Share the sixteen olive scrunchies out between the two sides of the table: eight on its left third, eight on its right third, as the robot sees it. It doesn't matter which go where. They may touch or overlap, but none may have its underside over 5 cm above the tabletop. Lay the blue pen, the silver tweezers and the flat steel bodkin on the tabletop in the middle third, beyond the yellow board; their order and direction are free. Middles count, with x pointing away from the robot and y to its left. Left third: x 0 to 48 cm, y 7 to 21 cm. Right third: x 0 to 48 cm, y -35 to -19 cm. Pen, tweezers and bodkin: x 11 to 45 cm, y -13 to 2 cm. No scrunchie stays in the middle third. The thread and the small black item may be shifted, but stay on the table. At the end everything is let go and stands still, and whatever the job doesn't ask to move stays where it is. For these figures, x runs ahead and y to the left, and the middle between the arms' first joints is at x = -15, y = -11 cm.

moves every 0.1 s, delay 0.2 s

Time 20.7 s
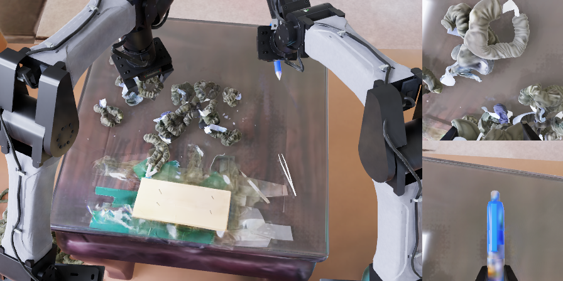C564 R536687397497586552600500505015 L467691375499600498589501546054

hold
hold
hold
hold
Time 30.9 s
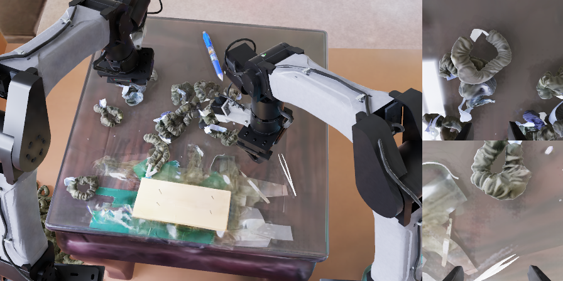C564 R528698342506600493554503584060 L461692378505599515599496488034

R489476507507499507500 L509498499
R490479507506499506500 L506499499
R492486506505499505500 L502500499
R494493506503500503500
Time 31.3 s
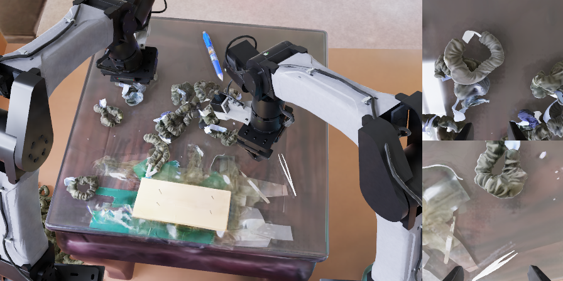C564 R526693342503600497553501585060 L463691378506599515599496486034

R495496506
R495497506
R497498504
R498501502
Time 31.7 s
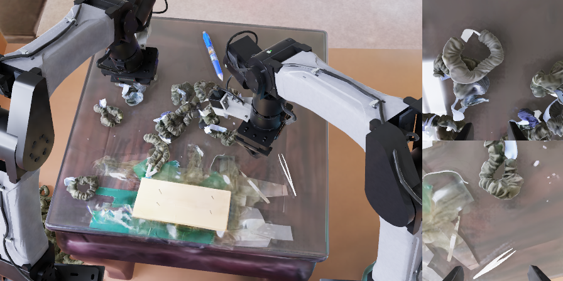C564 R525692343501600499553501585060 L463691378506599515599496486034

R499501502
R499501502
R499501502
R499501502
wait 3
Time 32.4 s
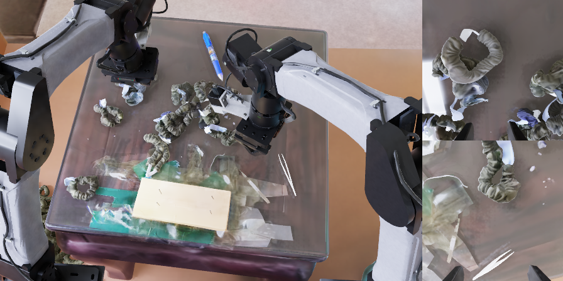C564 R525692343500600499552500585060 L463691378506599514599496486034

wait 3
R489504507499499500500 L503503514501498499500
R476507514 L506506528501495499500
R467515519499498499500 L508512538501493498500
R468526514496498497500 L506518538499491498500
R482525504494499495500 L502516523498491499500
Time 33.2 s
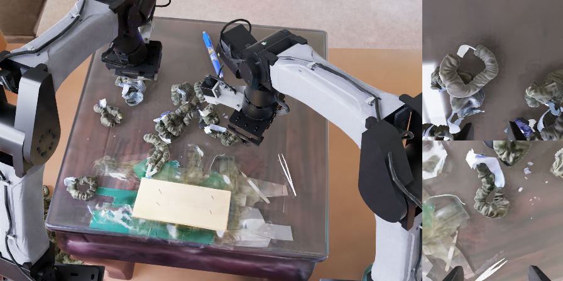C564 R517690351496600505551498586060 L467692386508598518599495486034

R494531498494501495500 L499522512497492499500
R502537495494501495500 L496529504497493500500
R504540494495502496500 L496531503498494500500
R505543494495501496500 L496532503499494500500
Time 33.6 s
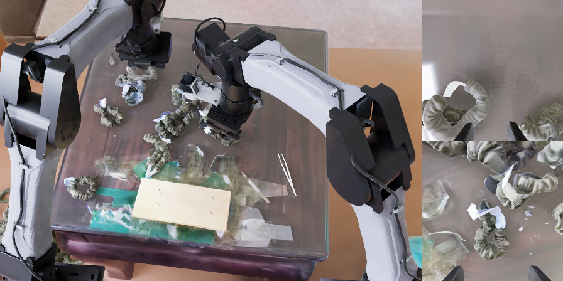C564 R511696354497600503549498587060 L469698391508598516599494489034

R506540493495501496500 L496528503499495500500
R505535493496501497500 L496524504500495499500
R505533493496501497500 L496522504500495499500
R506532492496501497500 L496522503500495500500
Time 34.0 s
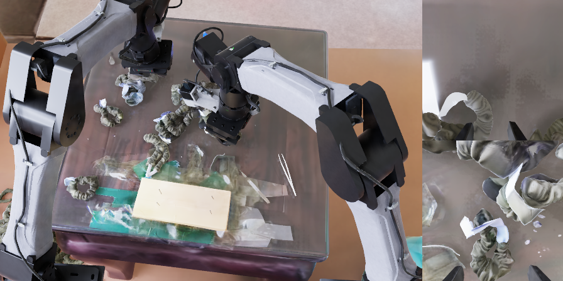C564 R511703354498600503549499587060 L469704392507599515599494490034

R506528492496501497500 L495519502500495500500
R507525492495501496500 L495516501500496500500
R507522492495501496495 L495513500500496500495
R507520491495501496495 L495511500500496500495
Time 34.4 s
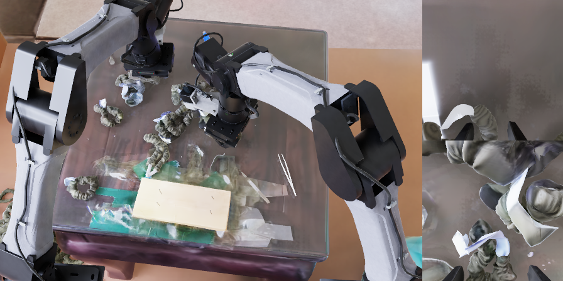C564 R511705354497600503549498587060 L469707392507599515599494491034

R507519492496501497491 L495510500499496500491
R507518492496501497491 L495510500499496500491
R506516492496501497491 L495508500499496500491
R505512494497501497491 L495507500499497500491
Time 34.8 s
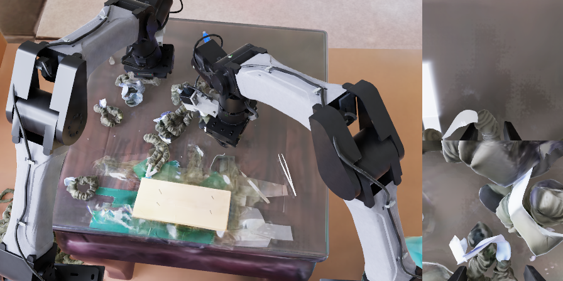C564 R511708354498600502549499587049 L470708392507598516599494492022

R503506495497501498491 L496506500499498500491
R503506494497501498491 L497506499499499500493
R503506494497501498491 L498505498499499500494
R503506494497500498491 L499505498499500500495
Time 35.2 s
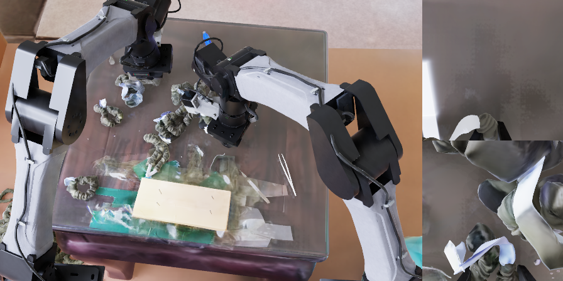C564 R511708353499600502550499587037 L469708393507598516600494494012

R503506494497500498491 L499505498499500501495
R503506494497500498495 L499506498499500501495
R503506494497500498495 L499505498499500501506
R503506494497500498495 L499505498
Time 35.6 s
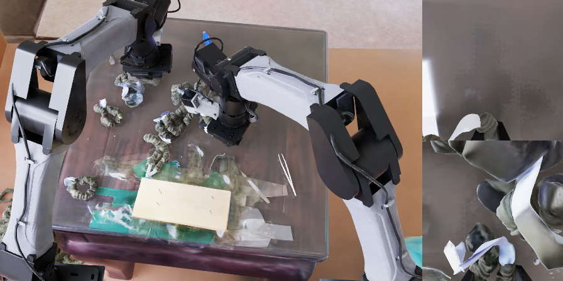C564 R511708354499600502550499587034 L468708393507598516600494494011

R503506494497500498506 L499505498
R503495494497500498500 L499495498
R503485494497500498500 L499485498
R503471495497500498500 L498471496
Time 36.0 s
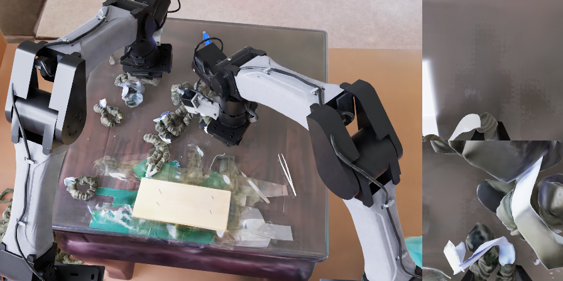C564 R512708353499600501550499587034 L468708393507598516600494494011

R502456497 L498456497
R500450501 L497450495
R501451500 L496449492
R503460497 L495456490
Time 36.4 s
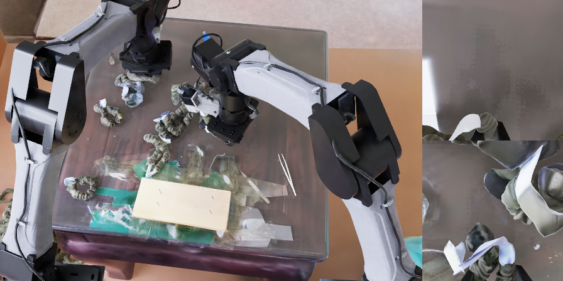C564 R512702353501600499550501587034 L469703393507599515600494494011

R503466497 L495457492
R502472499 L497459496504500499500
R500474501503500503500 L498462499505500499500
R498475503504500503500 L498465500505500499500
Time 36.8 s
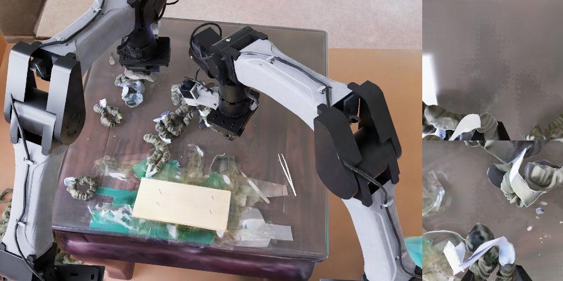C564 R513698351503600496550502587034 L468700391506599512600495495011

R498476503504500503500 L498468499504500499500
R498475503504500503500 L498469499504500499500
R498476504504500503500 L498469499504500499500
R498477504504500504500 L498472501504500499500
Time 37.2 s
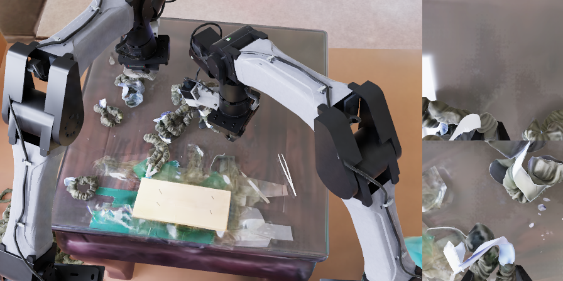C564 R513697351503600495550502587034 L468699390506599512600495495011

R499481502504500503500 L499480502503500499500
R499485502503500502500 L499491502
R500492501
L499504499
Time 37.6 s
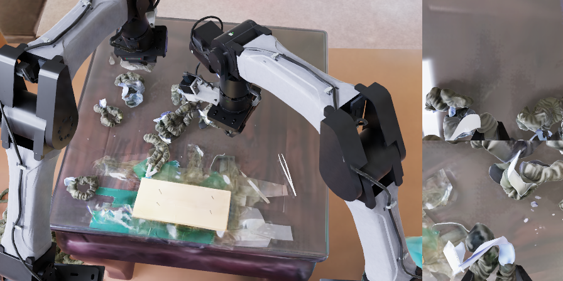C564 R512692352501600499550501587034 L467691391508598517600493495011

R501503500 L500504500
R500503500 L500504500
R500503500 L500504501
R500503500 L500504501
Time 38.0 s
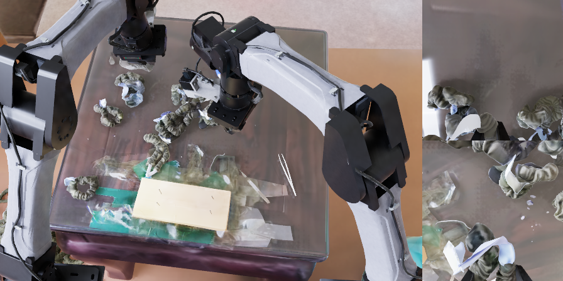C564 R512691352500600499550501587034 L467691391507598516600494495011

R500503500 L500503500
R501503500 L501503500
R500503500 L501503500
R500503500 L501503500
R500503500 L500503500
R500502500 L500503500
R500503500 L500503500
R500502500 L500503499
R501502500 L500503499
R501502501 L500503499
R512503502500505500500 L496504505501502500500
R523504503500510500500 L492504511503504500500
R536504504500516500500 L486504520506507499500
R544497510502520502500 L483505527508509499500
R535489514505518503500 L488505524507509499500
R534489515506518504500 L490507525508511498500
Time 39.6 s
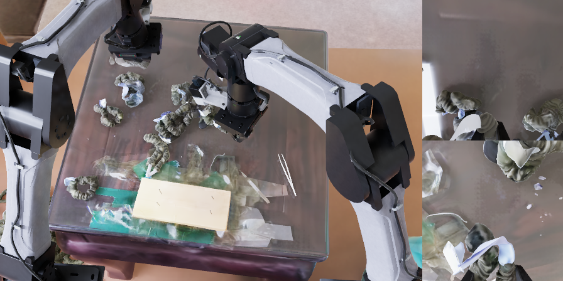C564 R520695350504600494559503581034 L463690394508598519599494492011

R534493512505518503500 L492507528509512498500
R531496509504516502500 L494506526509511497500
R536496511504518502500 L493510529509511497500
R538495511505519502500 L493514532509511497500
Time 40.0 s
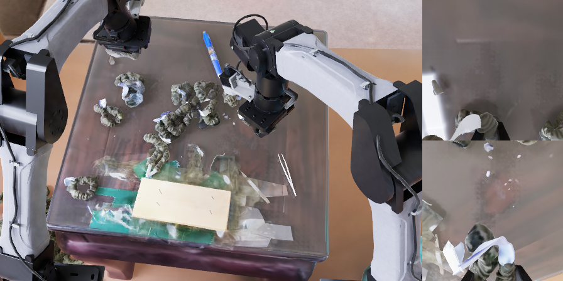C564 R532694352502600495572502569034 L458691400510596525598494484011

R533494509505516502500 L497514529508510498500
R535498511505517502500 L501517528507508498500
R535502511505517502500 L506516527507507498500
R532504509504515501500 L508513525507506497500
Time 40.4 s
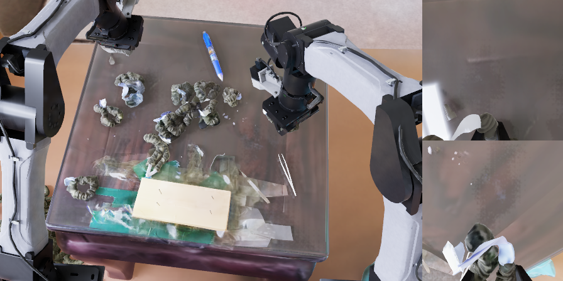C564 R542695353501600496583501556034 L454697406513596527597494477011

R523510508504511501500 L508513521506504497500
R512513508505507501500 L507511518506503498500
R507515506505504501500 L507509517505502498500
R507514507505504501500 L507508516505502498500
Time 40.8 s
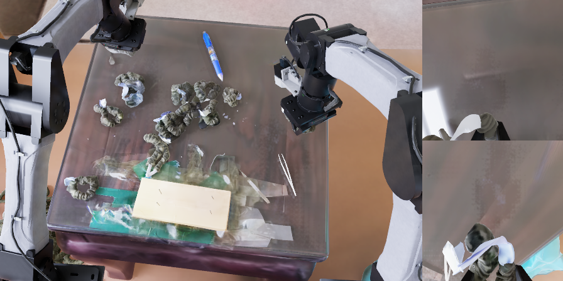C564 R550700353501600495589501545034 L456702410514595529596493474011

R507513508504504501500 L507508514504502498500
R507512508504503501500 L506506513504502498500
R506512507503503501500 L506504513504502498500
R506513504502502501500 L507503513504502498500
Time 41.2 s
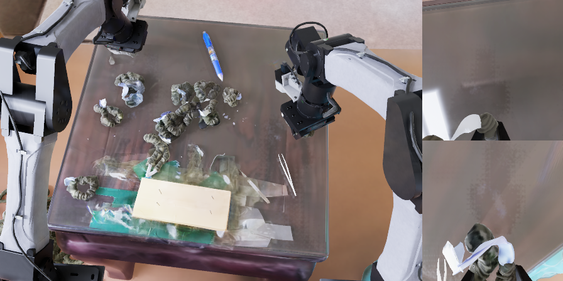C564 R550703354501600497590501544034 L456705411514595529596493474011

R506514504 L507503513504502498500
R506515503 L507504512504502498500
R506514503 L507503511504502498500
R506512502500502500522 L506502511504502498518
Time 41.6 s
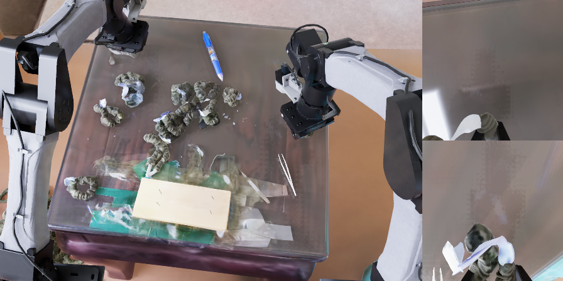C564 R550705354500600499590500544034 L456706412514595529596493474011

R507511501500502500522 L506502510504502498518
R507511501499502499513 L506502510504502498511
R507510500 L506502509503502498500
R507510501 L506502508503502498500
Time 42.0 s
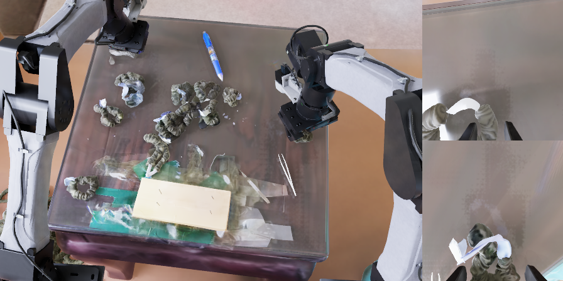C564 R550705355500600500590500544055 L456706413515594530596493474028

R506509500 L505502507502502499500
R504506499 L504499505
R502503500 L503498504
L503498502
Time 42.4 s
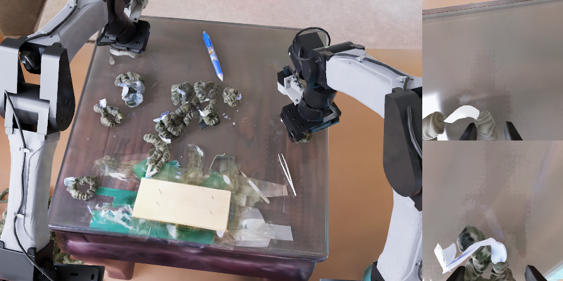C564 R551708355500600499591500542055 L457707414516594531596493472028

L502499501
hold
hold
hold
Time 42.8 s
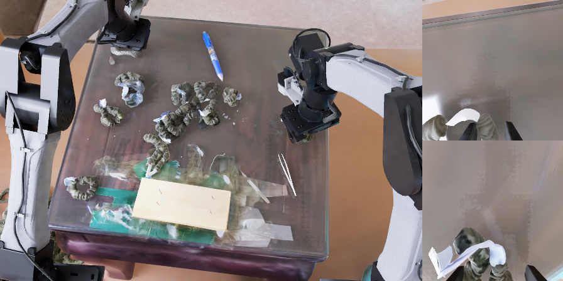C564 R551708355500600499591500542055 L457706415517593532596493472028

hold
hold
hold
hold
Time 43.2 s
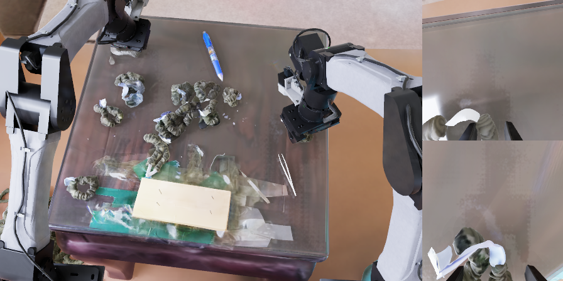C564 R551708355500600499591500542055 L457706415517593532596493472028

R500489500 L497485493
R500478500 L495471488
R499463500 L491456478499504501500
R499449501 L488441469499507502500
R488445501502504501500 L486442464499514504500
R478445497502508502500 L485453463498519506500
R465456494503513503495 L484474462495522508505
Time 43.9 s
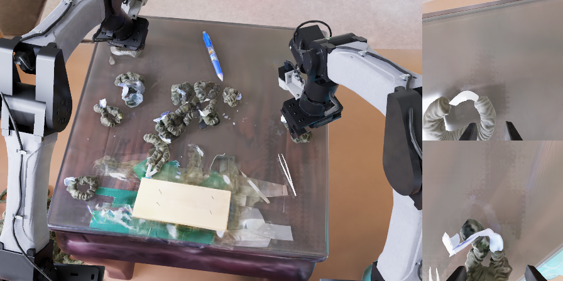C564 R551701356500600498591501541055 L456697410517594531594494466028

R455468491503515503495 L485491460492524509505
R463477490502513503491 L488496465492518507500
R463481493502515503491 L489492466494519507500
R460484495502517504491 L488486468495520507500
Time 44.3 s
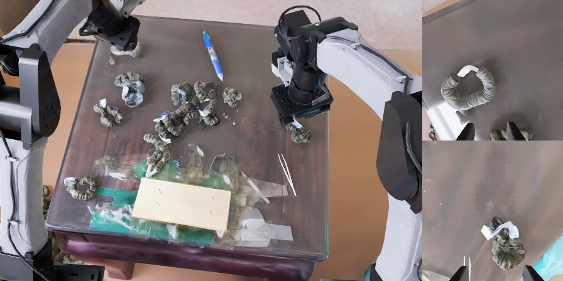C564 R541694356500600500595500531048 L453694403516596523585499447032

R466487497502514504491 L489483472497516505500
R461492495501514504491 L488483471497517506500
R457496494500516504491 L486484468496519507500
R464495496500514503493 L487485472496515506500
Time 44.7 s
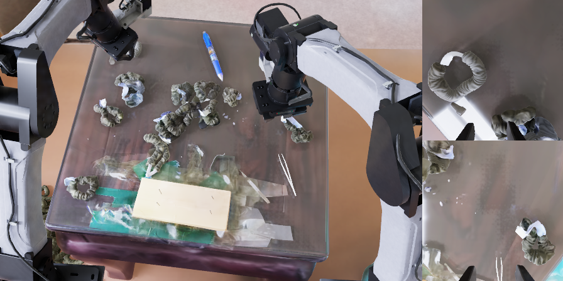C564 R532691356498600503599501517034 L452695399514597519574502432032

R459494496500514504500 L486486470496517507500
R457494496501516504500 L484487467496519508500
R464494496501513504500 L485487470496515508500
R463494493500513503500 L484486471496515508500
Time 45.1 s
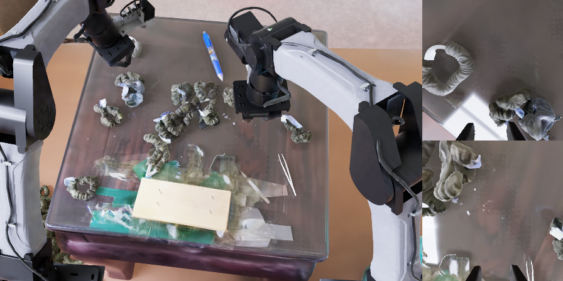C564 R521692357497600506600503502028 L451695393513598513560503420032

R465494495500514503500 L484486472496515509500
R464494497501514504500 L484487469496515509500
R468495494500512503500 L484487469496515509500
R474495493500510502500 L485486471496513508500
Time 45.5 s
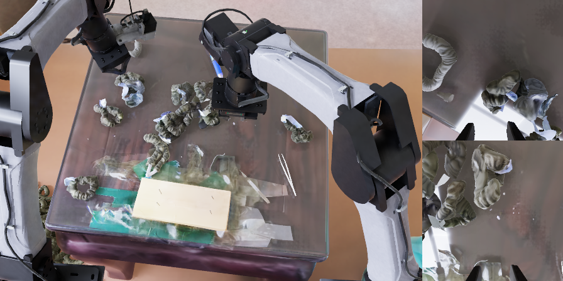C564 R510692357495600508599506489028 L449695389510599510547504412032

R478494495500508502500 L487486474496512507500
R482494495500507501500 L488487475496510507500
R484494495500505501500 L488488475496508507500
R487494494500503500500 L490487477497506506500
